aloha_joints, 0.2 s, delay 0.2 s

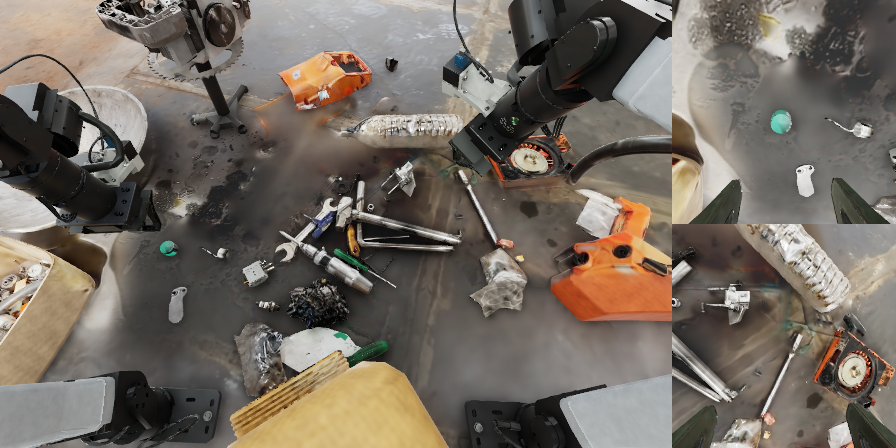R joints 13 98 92 -59 4 -32, 404 -214 199, 42 2 -91, 63 -72 28, 92. L joints 14 87 67 -65 2 10, 275 353 122, 11 -1 -99, 5 -100 2, 63. Camera 54 0 563, 47 3 -88, 3 -100 -2
[0.239, 1.520, 1.176, -1.127, 0.037, 0.178, 0.68, 0.229, 1.719, 1.610, -1.026, 0.077, -0.565, 1.00]

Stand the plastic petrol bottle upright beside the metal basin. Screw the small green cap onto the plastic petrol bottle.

[0.234, 1.675, 1.112, -1.019, 0.006, 0.190, 0.60, 0.301, 1.896, 1.765, -0.971, 0.125, -0.776, 1.00]
